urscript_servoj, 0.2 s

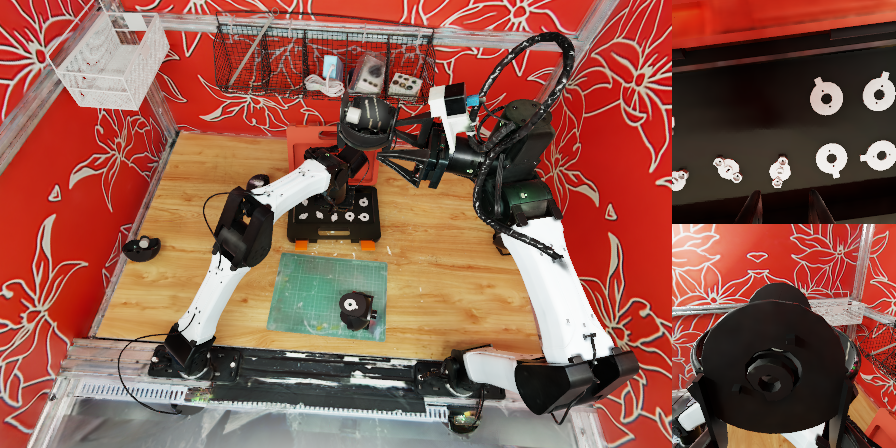R joints 16 72 84 -10 -66 2, 260 -77 495, 17 99 2, 99 -17 0, 59. L joints -37 138 123 -60 -9 -32, 439 6 65, 29 -4 -96, -6 -100 2, 27. Camera -153 -9 897, 54 1 -84, 6 -100 2
servoj([0.2743, 1.2621, 1.4731, -0.1735, -1.1449, 0.0395]) # right
rq_move(99) # right
servoj([-0.6542, 2.4139, 2.1449, -1.0395, -0.1532, -0.5567]) # left
rq_move(183) # left

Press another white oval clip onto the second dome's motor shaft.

servoj([0.2727, 1.2651, 1.4713, -0.1766, -1.1483, 0.0407]) # right
rq_move(129) # right
servoj([-0.6544, 2.4196, 2.1429, -1.0402, -0.1636, -0.5585]) # left
rq_move(179) # left
